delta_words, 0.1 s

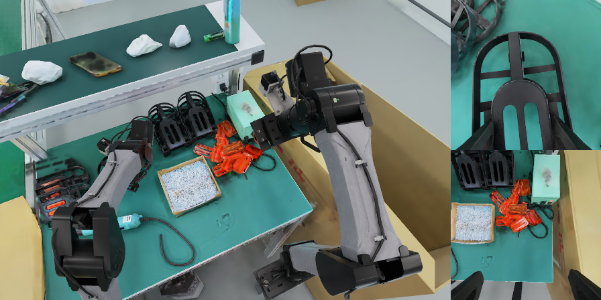R 111 512 369, -22 87 44, 90 1 43, 92. L -316 751 386, -50 83 24, 45 1 89, 61. Camera 818, -1 85 52, 100 1 0

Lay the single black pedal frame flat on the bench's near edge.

R right 0 L left 3 up 9 near 10 tipaway 1 cw 2 close 41
